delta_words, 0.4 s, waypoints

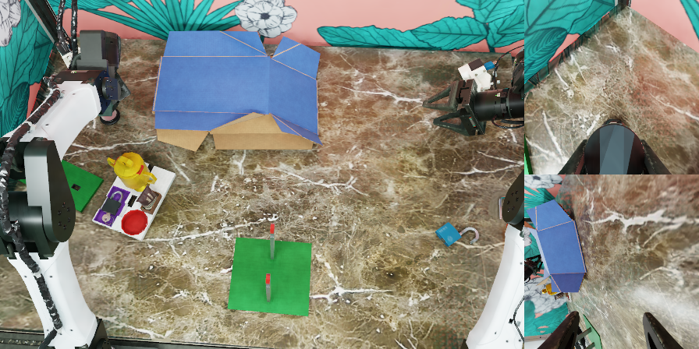R 336 794 501, -74 61 26, 58 79 -20, 56. L -365 781 546, -41 77 49, 77 1 63, 45. Camera 873, -2 91 42, 100 2 0

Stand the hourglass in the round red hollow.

R right 0 tipaway 0 open 1 L right 1 up 34 near 25 tipnear 3 cw 5 tipright 3 close 15
